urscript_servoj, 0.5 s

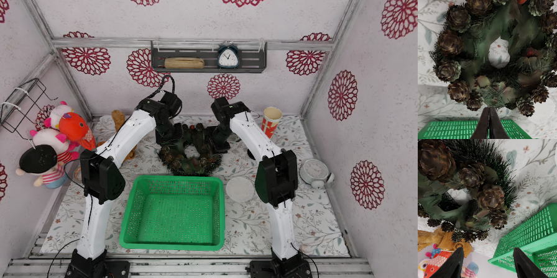R joints 23 123 119 -75 -19 94, 404 -66 166, 8 38 -92, -92 -34 -22, 62. L joints -27 130 131 -74 4 -36, 436 69 165, 23 -18 -96, 13 -97 22, 0. Camera -140 -56 873, 65 -1 -76, 0 -100 1
servoj([0.3984, 2.1456, 2.0749, -1.3101, -0.3361, 1.6387]) # right
rq_move(89) # right
servoj([-0.4708, 2.2660, 2.2831, -1.2891, 0.0617, -0.6352]) # left
rq_move(255) # left

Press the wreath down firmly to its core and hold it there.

servoj([0.4046, 2.1602, 2.0970, -1.3556, -0.3931, 1.6907]) # right
rq_move(91) # right
servoj([-0.4748, 2.2835, 2.3130, -1.3751, 0.0892, -0.6560]) # left
